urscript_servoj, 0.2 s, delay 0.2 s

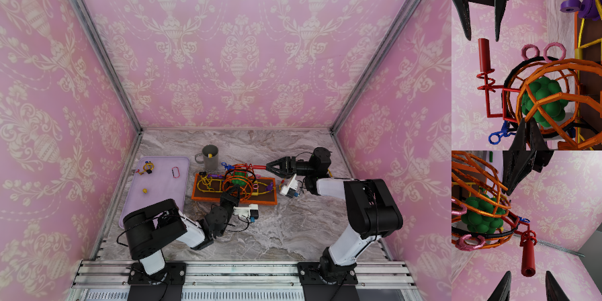R joints 6 99 43 56 -82 -110, 328 -111 219, 6 100 -1, -32 3 95, 36. L joints -61 98 23 72 -36 90, 270 16 158, 90 -43 -5, -3 5 -100, 5. Camera -120 58 882, 63 0 -78, 0 -100 0
servoj([0.1036, 1.7310, 0.7457, 0.9752, -1.4371, -1.9191]) # right
rq_move(156) # right
servoj([-1.0580, 1.7132, 0.3949, 1.2639, -0.6266, 1.5669]) # left
rq_move(242) # left

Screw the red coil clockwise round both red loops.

servoj([0.1036, 1.7310, 0.7457, 0.9741, -1.4372, -1.9202]) # right
rq_move(154) # right
servoj([-1.0587, 1.7124, 0.4000, 1.3026, -0.6543, 1.5711]) # left
rq_move(255) # left
